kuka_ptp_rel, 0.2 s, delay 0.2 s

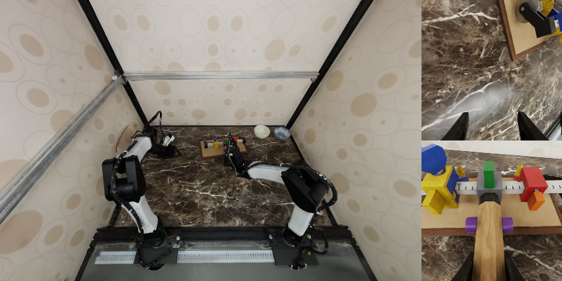R joints 40 108 60 7 24 20, 413 -53 81, 78 12 -61, 14 -99 -2, 28. L joints 9 108 81 -53 35 12, 395 267 114, 22 -55 -80, -17 -83 53, 56. Camera -55 64 799, 63 -1 -77, -1 -100 0

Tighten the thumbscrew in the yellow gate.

R: PTP_REL {A1 -0.53, A2 1.04, A3 1.09, A4 0.46, A5 -0.44, A6 -0.65}
R: GRIP(0.0)
L: GRIP(56.2)
